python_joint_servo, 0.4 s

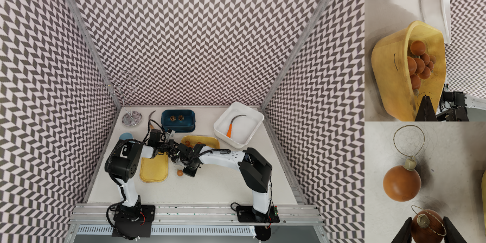R joints 58 113 81 -50 -1 -11, 206 30 36, 4 12 -99, 93 -36 -1, 36. L joints -13 107 43 24 60 -41, 336 74 76, 16 -94 -31, -17 -34 92, 0. Camera -111 64 882, 63 1 -78, 1 -100 0
right.servo_j([1.011, 1.976, 1.409, -0.873, -0.019, -0.193])
right.gripper.move(0.036)
left.servo_j([-0.234, 1.859, 0.755, 0.424, 1.056, -0.718])
left.gripper.move(0.000)

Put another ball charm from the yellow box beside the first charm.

right.servo_j([1.017, 2.001, 1.397, -0.824, -0.016, -0.203])
right.gripper.move(0.031)
left.servo_j([-0.234, 1.865, 0.754, 0.378, 1.038, -0.703])
